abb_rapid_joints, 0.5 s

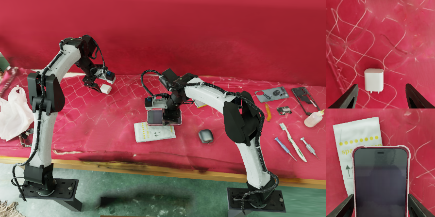R joints 43 127 105 -55 -16 -49, 317 -36 68, -3 35 -94, 100 7 -1, 78. L joints -9 142 133 -80 20 100, 469 264 78, -3 -34 -94, -94 32 -9, 70. Camera -225 -58 935, 56 3 -83, 5 -100 0
T_ROB_R: MoveAbsJ [43.4,126.6,104.9,-55.4,-15.9,-48.5], vmax, fine, tool0;
T_ROB_R: g_MoveTo 77.6;
T_ROB_L: MoveAbsJ [-9.1,141.5,133.5,-80.2,20.2,100.0], vmax, fine, tool0;
T_ROB_L: g_MoveTo 70.5;

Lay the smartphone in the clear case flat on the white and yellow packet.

T_ROB_R: MoveAbsJ [47.0,126.7,103.6,-53.3,-18.1,-49.7], vmax, fine, tool0;
T_ROB_R: g_MoveTo 63.3;
T_ROB_L: MoveAbsJ [-8.5,144.9,135.1,-78.3,20.6,100.6], vmax, fine, tool0;
T_ROB_L: g_MoveTo 69.7;
